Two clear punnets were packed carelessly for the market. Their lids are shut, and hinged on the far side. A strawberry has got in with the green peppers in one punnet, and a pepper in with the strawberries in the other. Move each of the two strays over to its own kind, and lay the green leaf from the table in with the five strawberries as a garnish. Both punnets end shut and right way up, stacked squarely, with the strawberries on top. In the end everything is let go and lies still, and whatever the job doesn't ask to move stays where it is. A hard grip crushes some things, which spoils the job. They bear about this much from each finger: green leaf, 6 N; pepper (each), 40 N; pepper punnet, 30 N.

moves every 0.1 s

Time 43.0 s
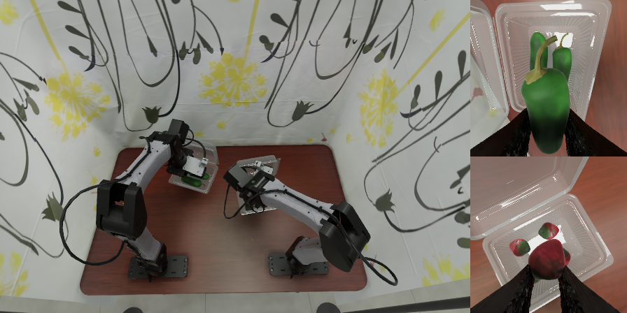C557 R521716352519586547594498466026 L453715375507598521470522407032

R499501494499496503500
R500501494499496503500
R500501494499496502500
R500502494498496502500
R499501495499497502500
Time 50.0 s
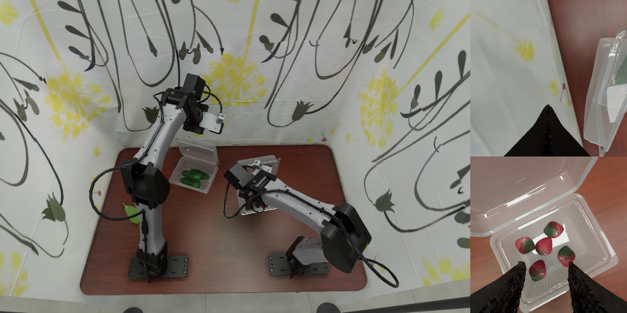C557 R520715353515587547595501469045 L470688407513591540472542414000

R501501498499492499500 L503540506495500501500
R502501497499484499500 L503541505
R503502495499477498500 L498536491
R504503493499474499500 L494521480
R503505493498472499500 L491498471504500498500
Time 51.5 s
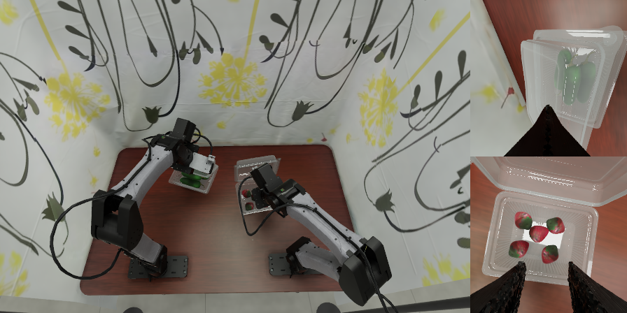C557 R525715349491589545594492534045 L461708376512592536471538412000

R494505495500479502500 L494521484
R494504494500476503500 L496521490
R494504493500474502500 L498521498503500499500
R495505492499471502500 L499523500
R494505490499468502500 L499523502
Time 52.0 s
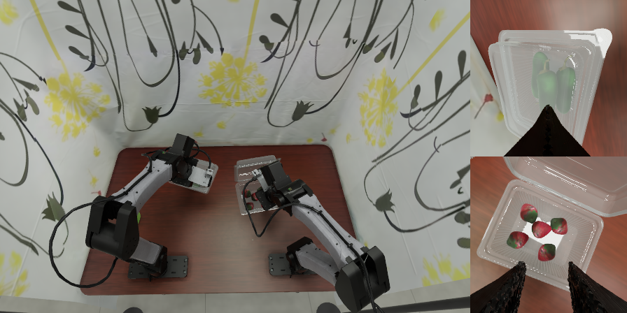C557 R527715349482589541583491556045 L459719371512593536471537412000

R495505488498467502500 L499517501
R495506486498466502500 L497516496
R494505485498466502500 L497511496
R493504485498466502500 L497508496
R492504485497466502500 L497508496
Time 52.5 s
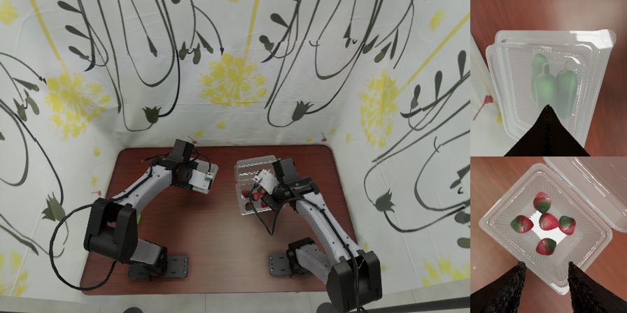C557 R529717346473591531559490580045 L460721371513591540472542414000

R492501486498466502500 L497508495497500501500
R493498488499466503500 L497495496497500501500
R493497488499466504500 L497482497497500501500
R494498487498467504500 L498470498497500501500
R494498486498467504500 L499457502
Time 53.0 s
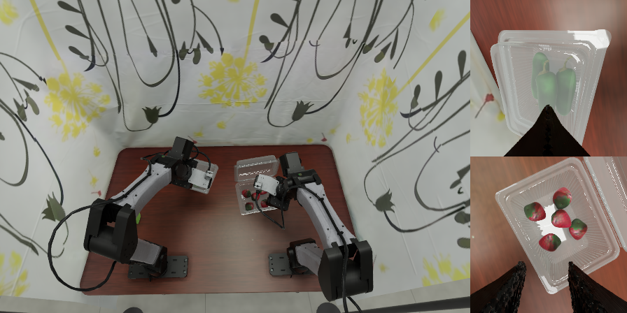C557 R530717345467593519528491596045 L460717371513591539471541413000

R494498485498467504500 L492468497498492499514
R494498484498468504500 L484484489496484498508
R494498484497468505500 L478499482493477497508
R495498484496469505500 L475504482492473496500
R494498485496477505500 L473508482492471495507
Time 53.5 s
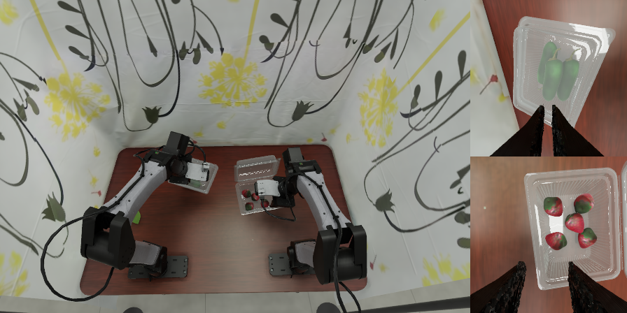C557 R531718344466594505492492599045 L456711370510591540490541409011

R493497486497485506500 L473509482492471495505
R492497487497492507500 L473508482493470495508
R492497489496495507500 L474507482493470495506
R491497490496497507500 L473507481494470495509
R491497490496498507500 L473507481494470495506
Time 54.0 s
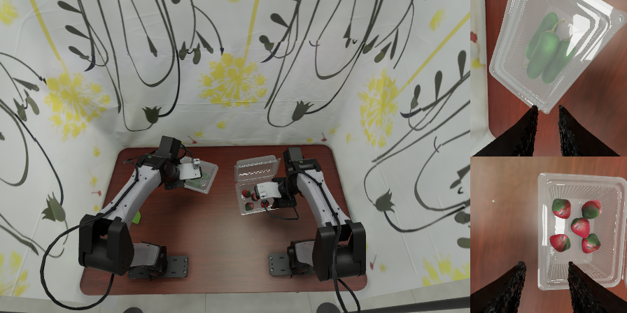C557 R531718342465594502483492598045 L447713365502593537524535410024

R492497492496499506500 L473508481493471495508
R494498494497500505500 L475507482493471495505
R496499496498500503500 L476507482493471495506
R498499498 L477507481493471495500
L477507481493471495507
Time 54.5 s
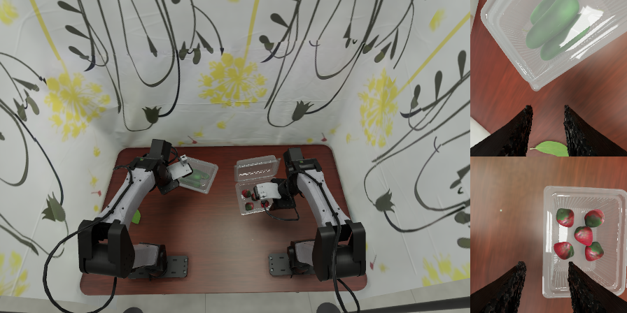C557 R529717340461592499482494598045 L438716362497595532555528422035

L477507481493470495505
L478507480493470495506
L478507480493471495500
L478507479493471495507
L478507479493471495505
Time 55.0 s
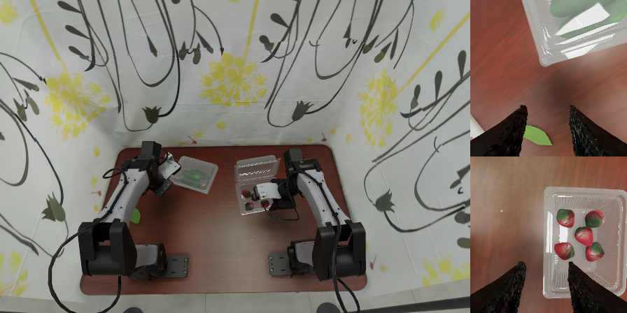C557 R529717340460592498482494598045 L430718358493596527581521445045

L484505482494479496500
L486505483494481496500
L488505484494482496500
L488505484494482496500
L492505485494487497500
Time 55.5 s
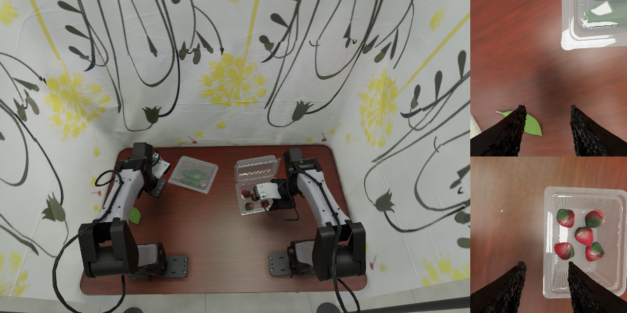C557 R529717340460592498482494598045 L424718356491597523592517465046

L494506485494488497508
L494506485494488497508
L492506485494487496505
L491506485494486496500
L493506486494488496500
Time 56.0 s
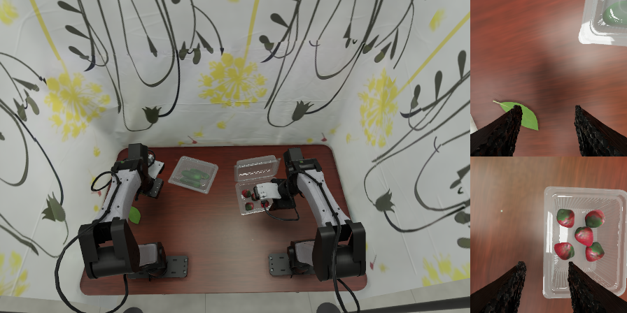C557 R529717340460592498482494598045 L421719354490597521596515477054

L497506487494492497500
L500506488494495497500
L501506489494497498500
L500506489494497498500
L500506489494498498500
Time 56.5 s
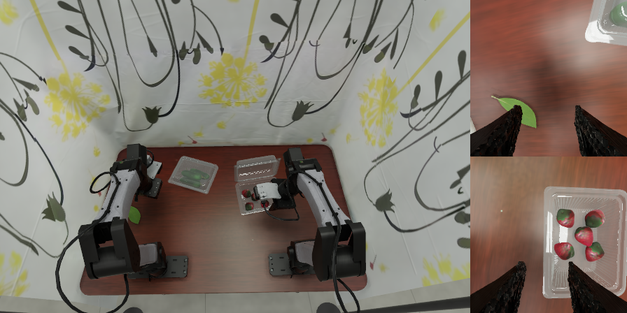C557 R529717340460592498482494598045 L420719353490598519597514482054

L500505491495498498500
L501504493496499498500
L502502496
L502501499
hold
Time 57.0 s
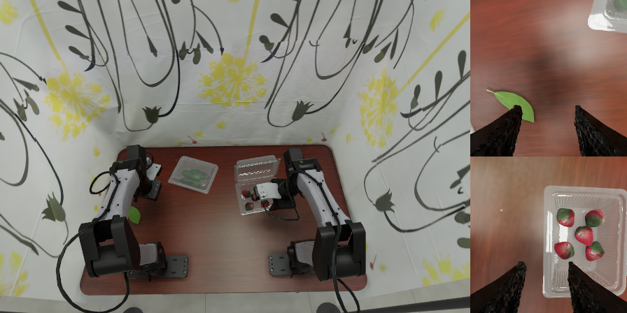C557 R529717340461592499482494598045 L420720351491598515598512483054

hold
hold
hold
hold
L493501497499492499500
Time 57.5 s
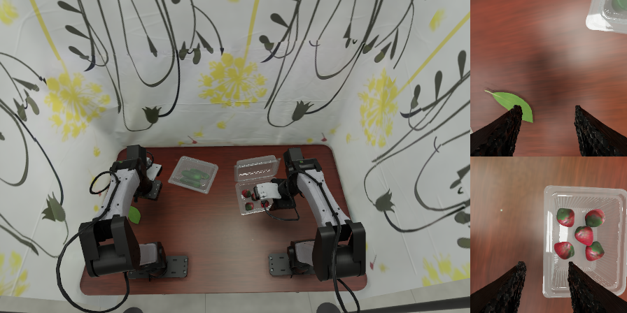C557 R529717340461592499482494598045 L420720351491599514598511483054

L487503494498484498500
L481504490497478497500
L480505489497476496500
L481504489497475495500
L482504489497475495500
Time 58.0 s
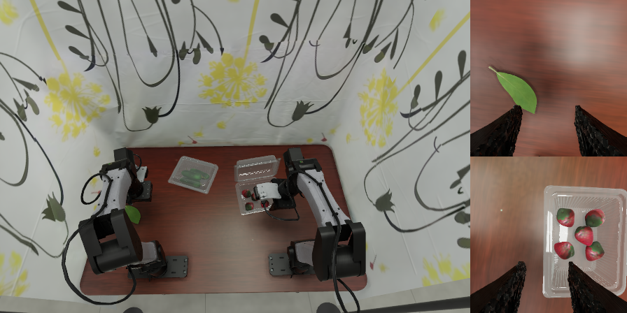C557 R529717340461592499482494598045 L412723346493599508599506512054

L483504490497475495500
L483502491498475496500
L489500496499483497500
L490498497500484498500
L490498499500485498500
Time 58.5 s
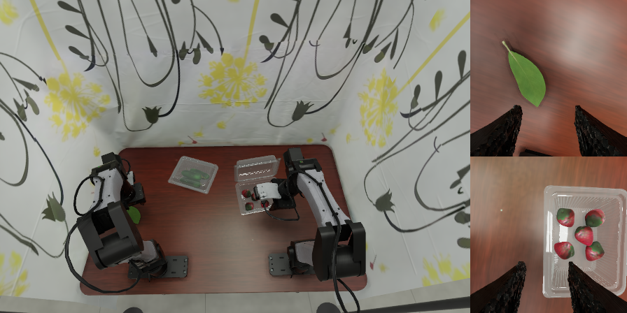C557 R529717340461592499482494598045 L406726342497600502592502538054

L488498498499485498500
L491497500500489499500
L492495502500491499500
L492494502501492499500
L490495501500490499500
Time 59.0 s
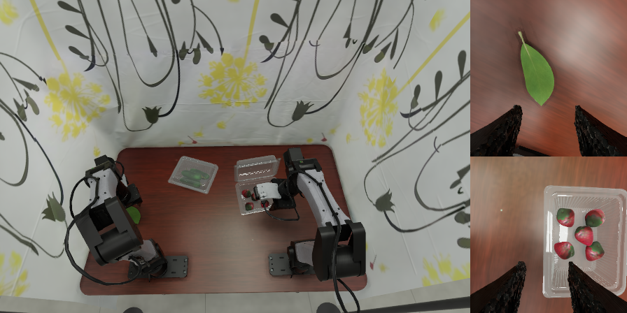C557 R529717340461592499482494598045 L403727340499600500585501552054

L490495501500490499500
L490495501500490499500
L493494502500493500500
L495494503501496501500
L497494504
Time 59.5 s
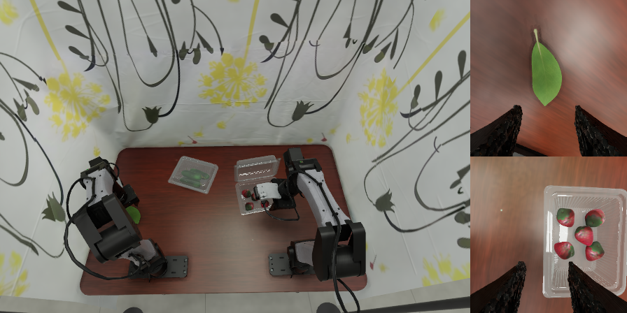C557 R529717340461592499482494598045 L401727339501600499580500560054

L497494504
L497494504
L497494504
L498494504
L498496503
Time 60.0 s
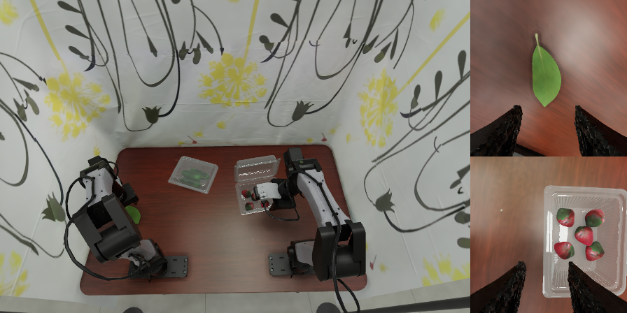C557 R529717340461592499482494598045 L401726340500600500579500561054

L500498501
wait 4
R497511500
R494522501
R492531501
R490536499
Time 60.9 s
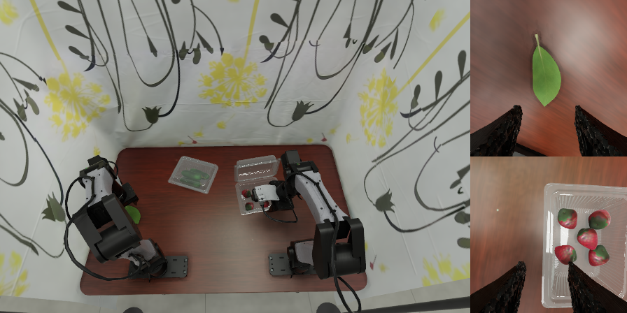C557 R528722340461592498481495598045 L401726340500600500579500561054

R490530501
R491524503
R493520503502502500500
R493520501
R495516500
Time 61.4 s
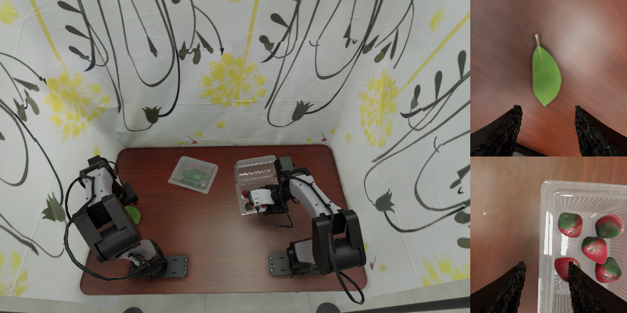C557 R525729340461592499481493598045 L401726340500600500579500561054

R498511499
R500508499500502500494
R500507497499502500494
R501507496499502500488
R501507496499502499488
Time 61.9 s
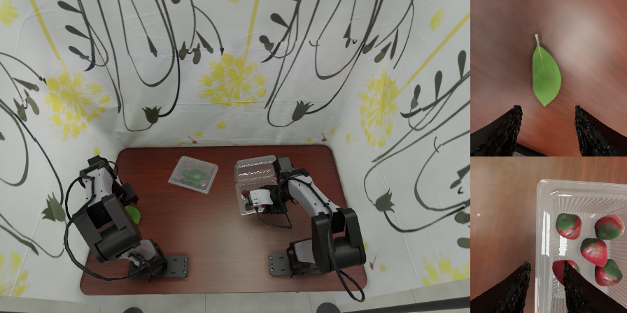C557 R524731341461592499482493598033 L401726340500600500579500561054

R500506496499501499488
R500502499500501500488
R500501500500500500488
R500500500500500500488
R500500500500500500491
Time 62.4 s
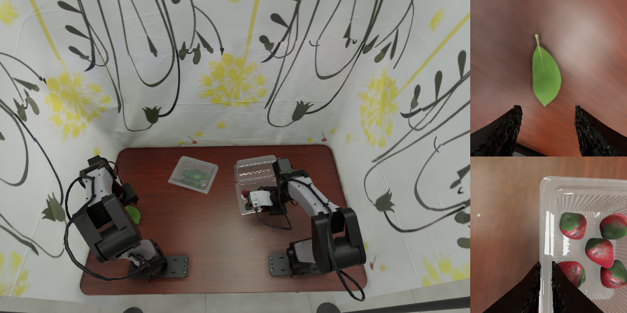C557 R524732340461592499483493598013 L401726340500600500579500561054

R500500499500500500493
R500500500500500500495
R500500499500500500495
R500490499500500500504
R500479499
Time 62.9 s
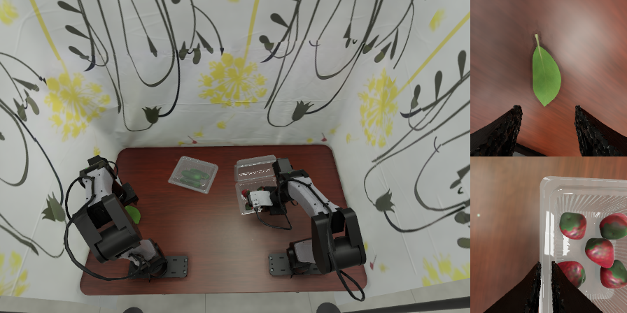C557 R525731340461592499483493598012 L401726340500600500579500561054

R500460499
R500443500
R500435498
R500435493
R489450493495503499500
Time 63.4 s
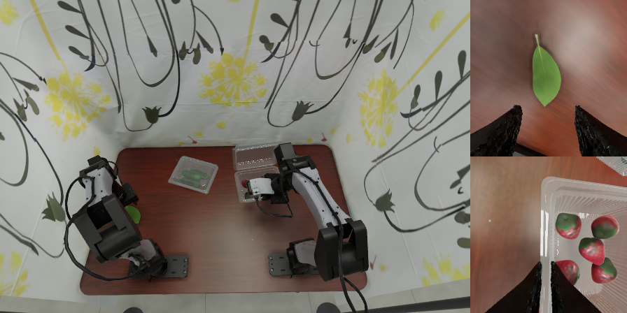C557 R523711344460592504483489598011 L401726340500600500579500561054

R476464496495505499500
R475479497494506499500
R472488505495509499500
R469492512497512499500
R466492515499511500500
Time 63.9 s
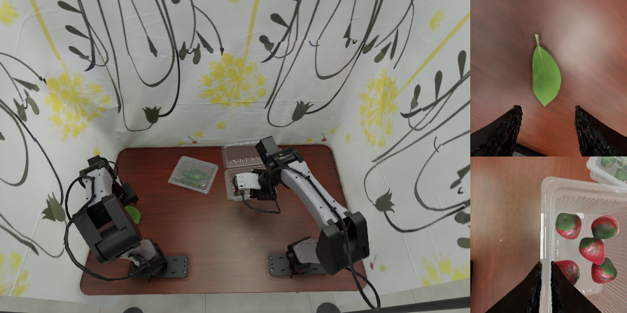C557 R512706343462593499488496599011 L401726340500600500579500561054

R462491522502512501500
R459490528504513502500
R460490528504512502500
R459489528505512502500
R457489529505512503500
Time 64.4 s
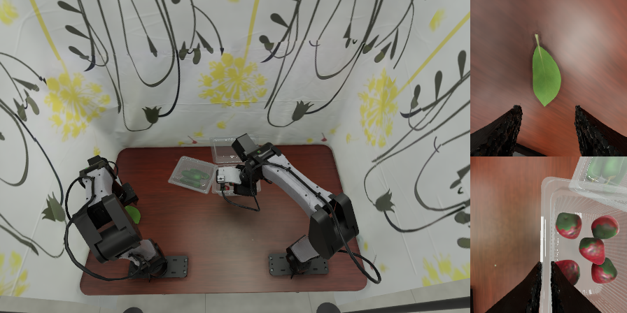C557 R498707347465594501499498600011 L401726340500600500579500561054

R459489528505511503500
R457489528505511503500
R455489529505512503500
R457489527506511503500
R456490528506511503500
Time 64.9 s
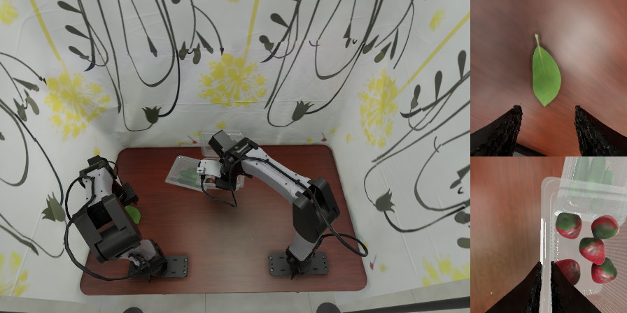C557 R484707353466594505510498599011 L401726340500600500579500561054

R454490528505511504500
R456489528505510504500
R454489527505510504500
R456489526506510504500
R458490524505509503500
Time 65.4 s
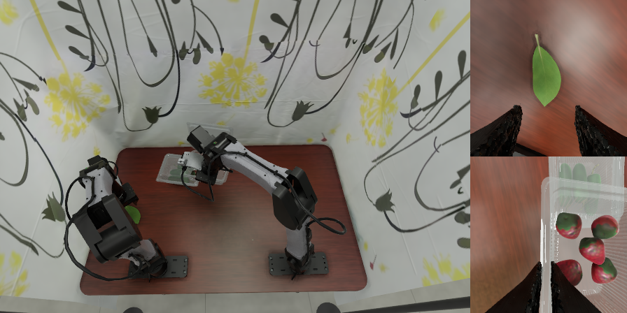C557 R468706360467594511521496598011 L401726340500600500579500561054

R471492519504507503500
R476493517504506502500
R480494515504506501500
R478493515504505501500
R480495512503504501500
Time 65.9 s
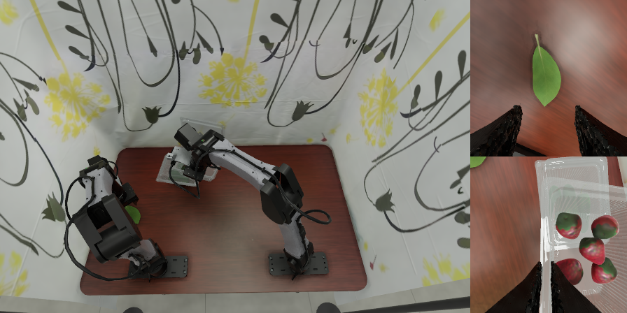C557 R459705364466593514527495596011 L401726340500600500579500561054

R485496511502504500500
R488496510502503500500
R488496509502503500500
R489496509502503500500
R488497508502503499500
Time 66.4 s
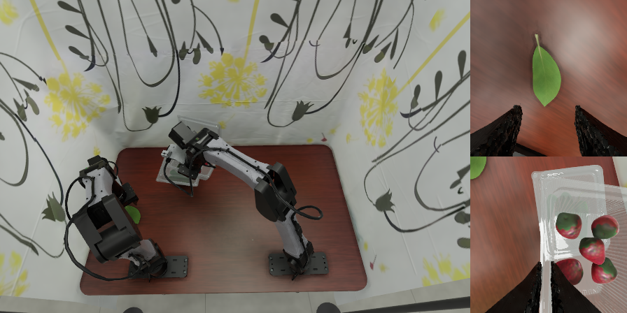C557 R455705366466593515530496595011 L401726340500600500579500561054

R490497508503502499500
R493497507503501499500
R496497506
R496497506
R496497506
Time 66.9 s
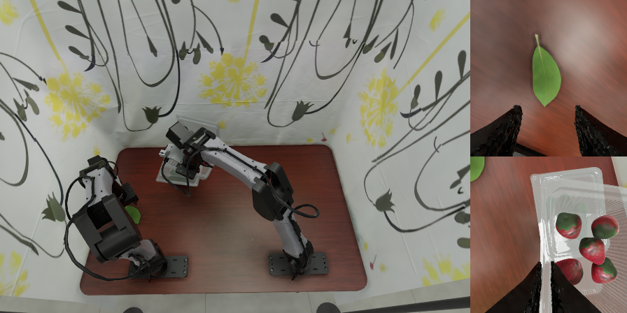C557 R454705367467593516531495595011 L401726340500600500579500561054

R496497506
R496497505
R498498504
R499499502
hold
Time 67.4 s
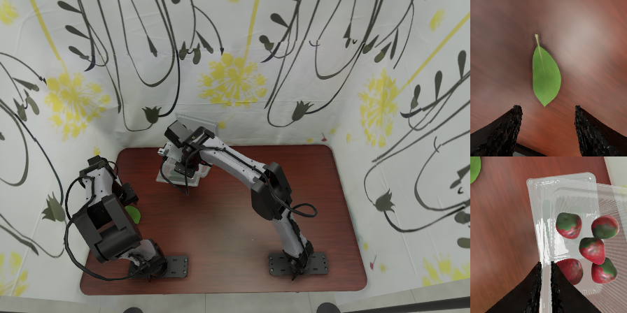C557 R453704368467593518532493595011 L401726340500600500579500561054

hold
hold
R487499503500495500500
R475498507500490501500
R466499508500486501500
R467502504499483499500
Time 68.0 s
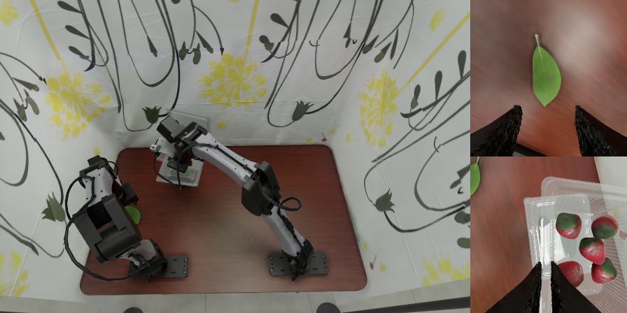C557 R445703373464591519526490596011 L401726340500600500579500561054

R479511492497486498500
R490520481496489498500
R501523478495492497500
R499514484497494500500
R497503490499496504500
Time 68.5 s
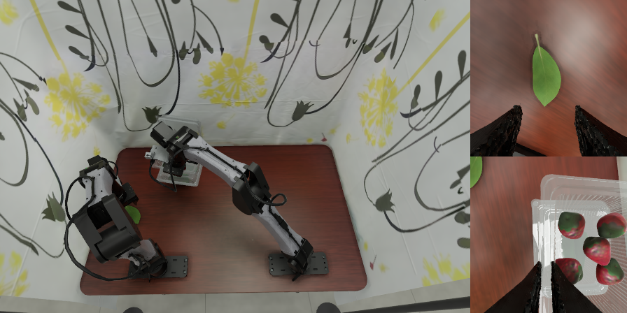C557 R441711371467593515518491598012 L401726340500600500579500561054

R497506491498496503500
R497505491498497503500 L499515499500501500500
R497505492497497503500 L498530499500502500500
R498504491497497503500 L499530498
R497503491496497503520 L499531499499503499500
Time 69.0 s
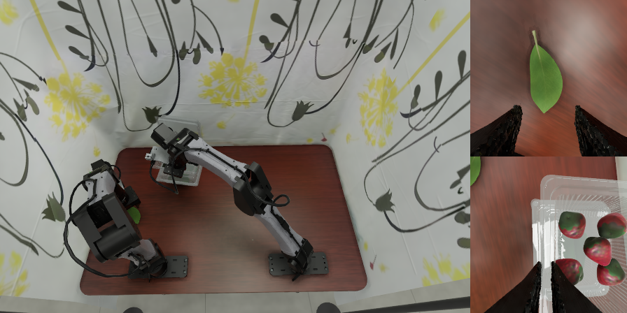C557 R441712371467593516518490598015 L401731340500600500579500561054

R497503491496497502520 L497531502499504500500
R502491491497497503513 L497530500499503499500
R506479492498497502500 L498526499499503499500
R506477494 L498518500
R509468496 L498514499
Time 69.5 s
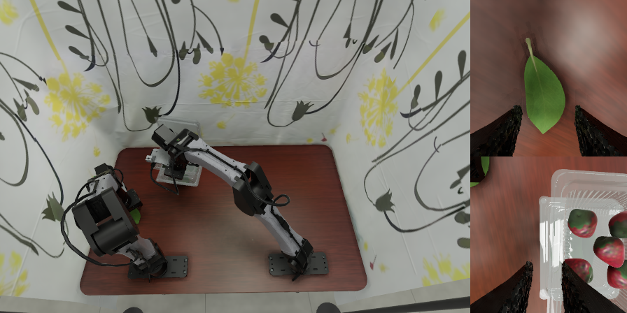C557 R441712369466594511516494599031 L400738341499600502580500560054

R510464496501499503500 L500514497498502499500
R512462496 L501514496497502498500
R512462497501499503500 L502513495497502498500
R511462498502499503500 L502512495497502498500
R510465497501499503500 L502512494497502498500
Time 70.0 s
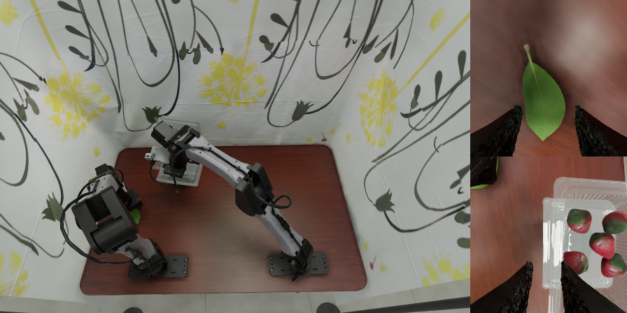C557 R442707367466593511515494599031 L400739341499600502580499560054

R511468497 L502512494497502498500
R511469498 L502512494497502498500
R512469498 L502512494497502498500
R511470500 L502512494497502498500
R510474500 L503511493496502498500
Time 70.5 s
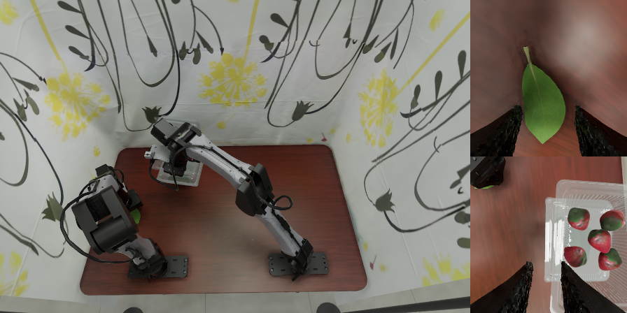C557 R443703366466593510514495599031 L400740341499600503580499560054

R510476501502500502500 L503511493496502498500
R509478501 L502510493496502498500
R509478502502500502500 L502510493496502498500
R508478502502500503500 L502508494497502498500
R507481502502500503500 L501504496
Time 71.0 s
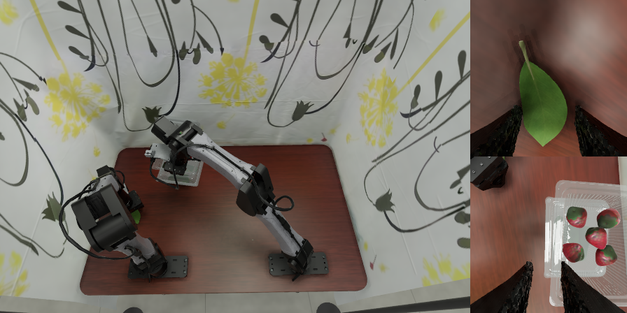C557 R445700366465593511514494599031 L400742341500600501581500559054

R505486502 L500504497
R502495500 L500504497
R500504499 L500504497
R499506499 L500504497
R499506500 L500504497
R499506500 L500504497
R499506500 L500504497
R499505500 L500504497
R499505500 L500504497
R499505500 L500504497
R499505500 L500504497
R496516503499502499500 L500502497
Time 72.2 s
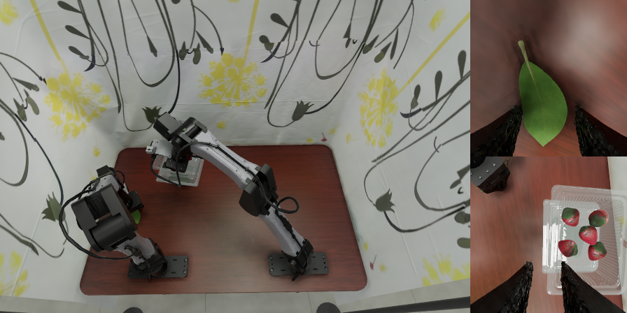C557 R446697367463592512514493599031 L400742341500600501581500558054

R492527506499503499500 L500500497
R489533508500503499500 L500500497499500499495
R484532512501504501500 L500501497499500499495
R483527512502504502500 L501501497499500499495
R484526511502504502500 L501501498499500499495
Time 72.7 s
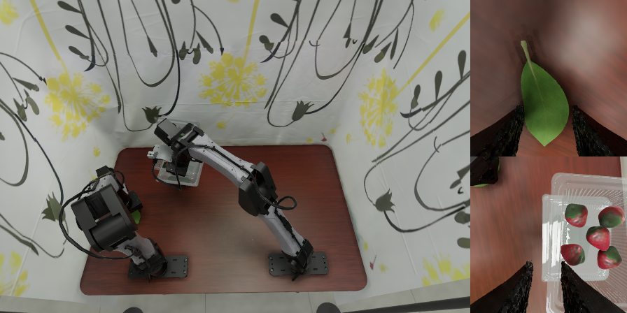C557 R444706368465593510515495599031 L400742340500600501581500558048

R485525509502504501500 L501501498499500499495
R486524509502503501500 L501500498499500499495
R487519504502503501500 L502500498499500499495
R489515499 L502500498
R490511495 L502500498
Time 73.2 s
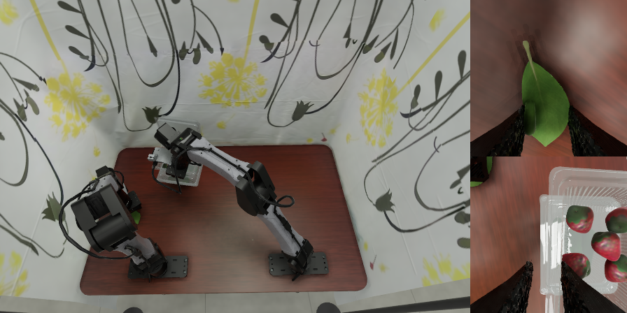C557 R443712368465593511516495599031 L400742340500600500581500558041

R490506492 L502500498
R491503495502503501500 L502500498
R493499498502503501500 L502500499
R498485501503503502500 L502492499
R503476502503503502500 L501484499
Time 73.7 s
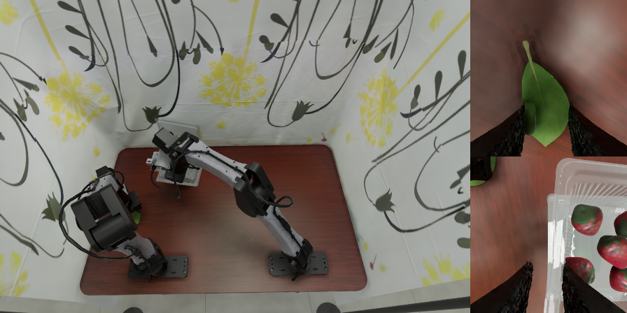C557 R442714366466594509516496599031 L400742339501600499581500558041

R510457500503503502500 L501467499
R518439498503503502500 L498451504
R529443504504502502500 L503444513505496502500
R541458510503502501500 L512446517506493501500
R550476516 L521453518505489499500
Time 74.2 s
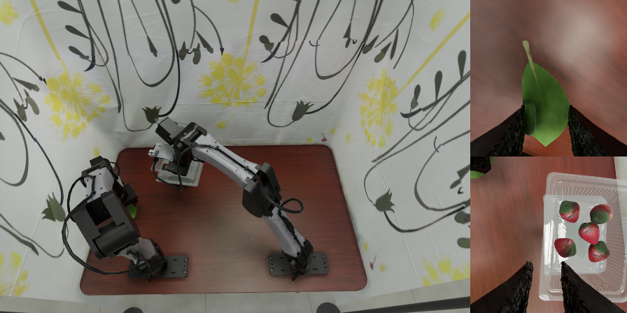C557 R449701367464593512518494598031 L401728342501600499580500560041

R550489518 L526456520505487497500
R546494516 L525455522506485497500
R540492515502498501500 L524454523508484497500
R538488515503497503500 L526455524508482498500
R536484518504497505500 L527457524508482497500
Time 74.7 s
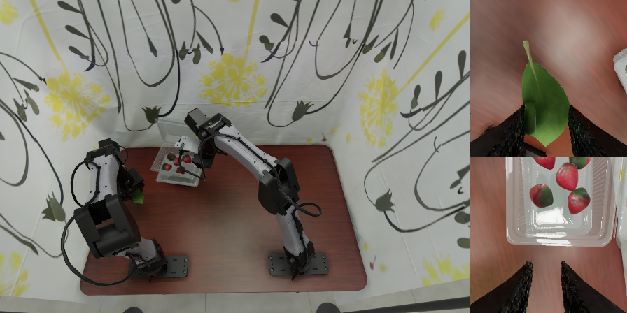C557 R469702374469595509520497598031 L410715350503600503572496569041

R535484519505497505500 L528458525509481497500
R535485520505497505500 L528461526509480496500
R535487518504497504500 L529464527509479496500
R535488518504497504500 L529465527509479496500
R536489517504497503500 L529470528508479495500
